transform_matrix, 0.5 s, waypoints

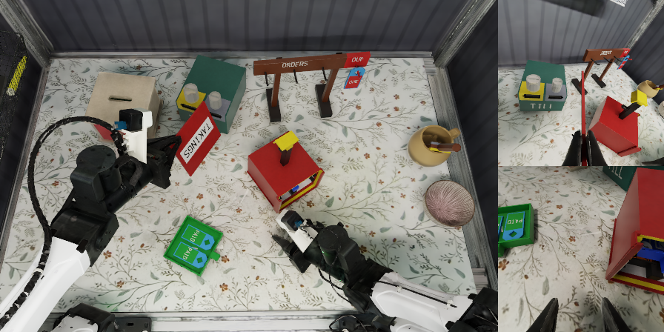R 213 -89 56, 55 64 -54, 76 -65 1, 38. L 346 138 254, 77 -57 -29, -47 -82 33, 4. Camera 1 2 928, 40 -1 -92, -1 -100 1
right matrix: 0.344 0.758 0.554 0.213 0.414 -0.652 0.635 -0.089 0.843 0.011 -0.538 0.056; gripper: 0.038
left matrix: 0.426 -0.475 0.770 0.346 0.117 -0.815 -0.568 0.138 0.897 0.332 -0.292 0.254; gripper: 0.004

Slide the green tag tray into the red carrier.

right matrix: 0.301 0.876 0.376 0.149 0.544 -0.482 0.687 -0.006 0.783 -0.002 -0.622 0.069
left gripper: 0.000
